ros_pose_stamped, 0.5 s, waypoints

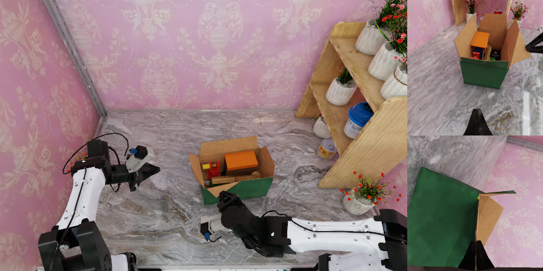R 215 8 171, 84 34 -42, 24 45 86, 2. L 288 225 204, 35 -84 -41, -92 -38 1, 0. Camera -117 69 891, 62 0 -78, 0 -100 0
right_pose: {position: {x: 0.2147, y: 0.0076, z: 0.1714}, orientation: {x: 0.347, y: 0.768, z: 0.391, w: 0.370}}
right_gripper: {position: 0.0023}
left_pose: {position: {x: 0.2877, y: 0.2254, z: 0.2038}, orientation: {x: 0.699, y: -0.465, z: 0.450, w: 0.304}}
left_gripper: {position: 0.0000}

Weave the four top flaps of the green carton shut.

right_pose: {position: {x: 0.2372, y: 0.0075, z: 0.1739}, orientation: {x: 0.327, y: 0.867, z: 0.331, w: 0.177}}
right_gripper: {position: 0.0000}
left_pose: {position: {x: 0.2879, y: 0.2255, z: 0.2040}, orientation: {x: 0.699, y: -0.466, z: 0.450, w: 0.304}}
